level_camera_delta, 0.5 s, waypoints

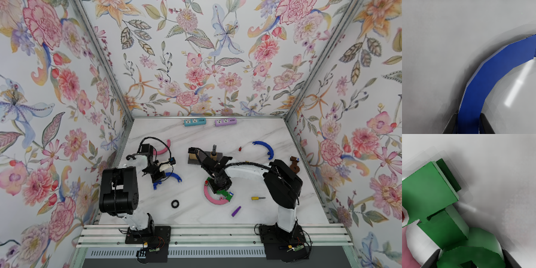R 98 874 340, 0 100 0, 90 0 43, 54. L -208 875 416, 30 94 16, 45 0 -89, 18. Camera 892, 0 77 63, 100 0 0

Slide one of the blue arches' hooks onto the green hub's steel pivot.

R501459497500483500459 L500500500500500500482
